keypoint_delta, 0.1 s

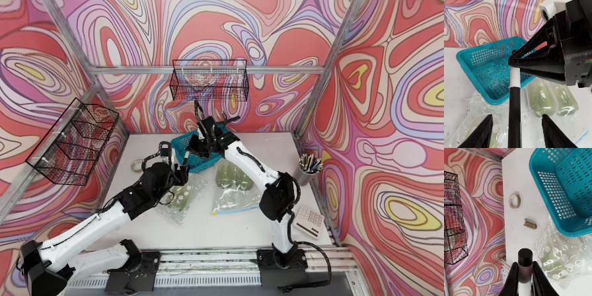R -146 622 502, -71 64 30, 67 74 1, 13. L -166 623 415, 29 43 85, 95 -25 -19, 51. Camera 897, 0 77 64, 100 0 0

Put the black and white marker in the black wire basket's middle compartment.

R500500500509510500491490500 L502512509499502498508499499
